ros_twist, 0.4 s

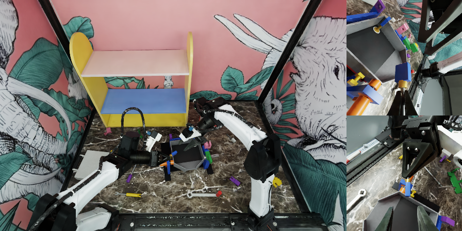R 267 -9 217, -40 68 -61, 80 59 13, 31. L 227 63 178, 15 -90 -40, -48 -42 77, 4. Camera -112 36 878, 64 0 -77, -1 -100 0

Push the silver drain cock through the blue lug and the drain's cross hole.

right_twist: {linear: {x: 0.020, y: -0.014, z: -0.039}, angular: {x: 0.15, y: 0.12, z: -0.05}}
right_gripper: {position: 0.031}
left_twist: {linear: {x: 0.000, y: 0.000, z: 0.000}, angular: {x: 0.00, y: 0.00, z: 0.00}}
left_gripper: {position: 0.000}
